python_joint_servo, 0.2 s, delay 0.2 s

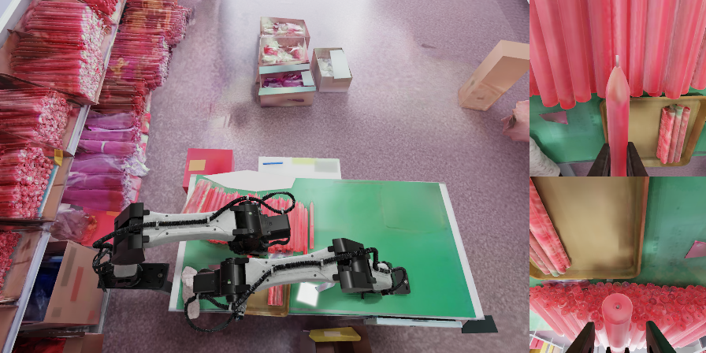R joints 96 124 109 -79 20 -77, 16 21 105, 35 -5 -94, 11 99 -1, 41. L joints -79 114 98 -74 0 -73, 72 13 112, 0 1 -100, -11 -99 -1, 13. Camera -126 -25 967, 46 0 -89, 2 -100 1
right.servo_j([1.670, 2.173, 1.901, -1.385, 0.344, -1.351])
right.gripper.move(0.041)
left.servo_j([-1.380, 1.998, 1.710, -1.293, 0.002, -1.273])
left.gripper.move(0.013)

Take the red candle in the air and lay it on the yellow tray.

right.servo_j([1.670, 2.174, 1.905, -1.388, 0.342, -1.349])
right.gripper.move(0.040)
left.servo_j([-1.380, 1.998, 1.710, -1.296, 0.002, -1.273])
left.gripper.move(0.010)
